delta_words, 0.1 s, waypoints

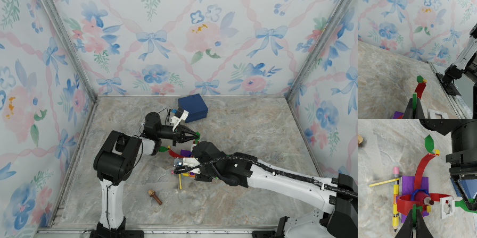R 55 716 352, -40 77 50, 15 -48 86, 3. L 69 703 469, 99 -2 -17, -16 -40 -90, 3. Camera 881, 0 78 62, 100 0 0

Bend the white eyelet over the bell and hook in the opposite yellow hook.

R right 2 away 14 tipaway 2 tipright 1 close 3 L left 1 down 1 tipaway 3 cw 1 tipright 1 close 3
